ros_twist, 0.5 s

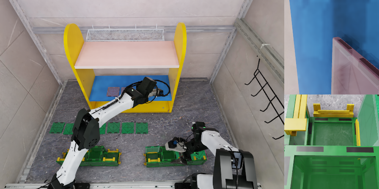R 157 -195 77, -4 74 -67, 100 5 0, 81. L 498 -52 189, 81 -1 -58, -58 0 -81, 63. Camera -123 -52 888, 64 0 -77, -1 -100 -1

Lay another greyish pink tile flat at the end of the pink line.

right_twist: {linear: {x: 0.000, y: 0.000, z: 0.000}, angular: {x: 0.00, y: 0.00, z: 0.00}}
right_gripper: {position: 0.068}
left_twist: {linear: {x: -0.081, y: 0.007, z: 0.017}, angular: {x: 0.04, y: 0.12, z: 0.01}}
left_gripper: {position: 0.062}
